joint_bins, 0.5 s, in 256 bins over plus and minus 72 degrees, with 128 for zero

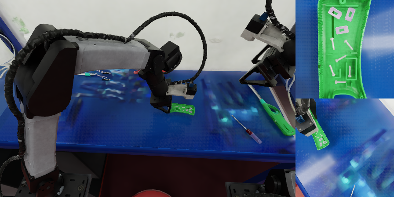R joints -1 75 80 -75 -27 -51, 269 -240 240, 32 45 -83, 82 -58 0, 93. L joints -45 119 90 -49 15 48, 278 -31 49, -4 -32 -95, -100 8 2, 42. Camera -79 7 555, 61 6 -79, 6 -100 -3

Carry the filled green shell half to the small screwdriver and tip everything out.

128 128 128 128 128 128 255 125 137 134 130 129 131 101
